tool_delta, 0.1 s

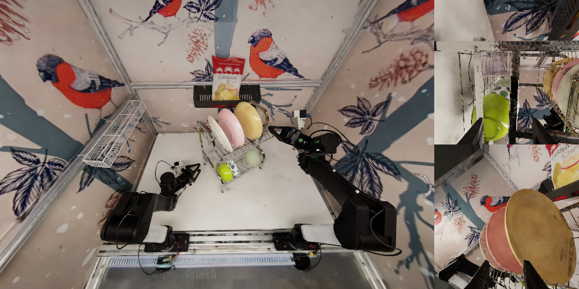R 232 391 413, -90 -20 38, 17 66 73, 35. L -111 655 373, 69 10 72, 8 -99 7, 51. Camera 797, -1 77 64, 100 1 0

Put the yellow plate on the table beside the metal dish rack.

R502497503501499499500 L500500500500500501499
